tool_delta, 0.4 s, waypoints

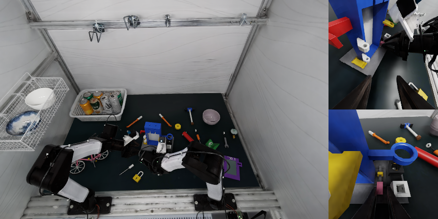R -12 847 416, 13 54 83, 99 -2 -14, 21. L -154 805 396, 84 54 10, 26 -23 -94, 51. Camera 879, 0 76 65, 100 1 0

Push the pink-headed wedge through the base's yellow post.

R500500480499501500499 L500500500500500500501
